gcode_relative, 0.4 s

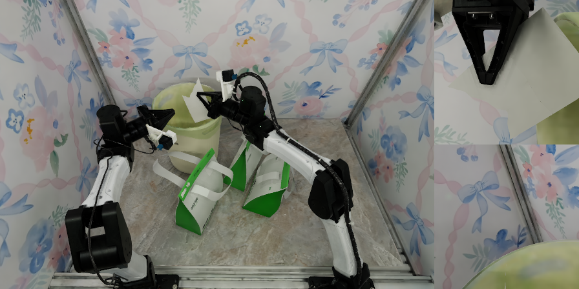R 491 145 383, 50 86 7, 82 -45 -34, 0. L 426 238 366, 63 -78 -1, 0 0 -100, 0. Camera -143 84 899, 64 1 -77, 1 -100 0

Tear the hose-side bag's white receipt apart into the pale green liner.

T1 G91 G1 X10.5 Y2.4 Z9.3 A11.0 B11.7 C3.7 S0.0
T2 G91 G1 X-8.5 Y3.9 Z6.8 A0.6 B-1.2 C1.2 S45.9
